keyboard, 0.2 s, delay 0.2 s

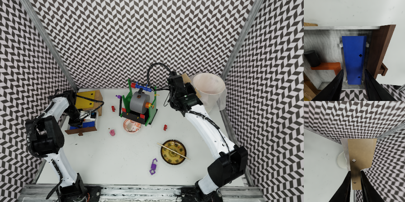R 181 554 534, 45 42 79, 71 -71 -2, 21. L -454 806 477, 0 100 0, 15 0 -99, 48. Camera 887, -1 78 63, 100 1 0

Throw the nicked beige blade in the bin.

R> d20 r9 w9 i1 e1 j3 x4 L> x1
